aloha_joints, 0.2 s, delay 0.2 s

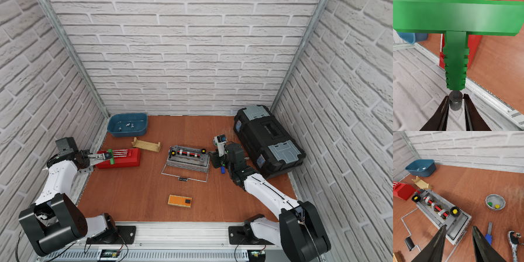R joints 21 68 34 5 -9 6, 334 -145 167, 74 46 -49, 44 -88 -17, 42. L joints 28 73 52 -36 3 98, 291 453 142, 49 21 -84, -80 -26 -54, 19. Camera -123 -59 886, 64 0 -77, 0 -100 1
[0.496, 1.281, 0.901, -0.621, 0.052, 1.702, 0.22, 0.373, 1.188, 0.586, 0.095, -0.157, 0.098, 0.48]

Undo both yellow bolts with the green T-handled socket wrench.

[0.400, 1.248, 0.857, -0.424, 0.219, 1.535, 0.00, 0.387, 1.185, 0.563, 0.177, -0.399, -0.032, 0.48]
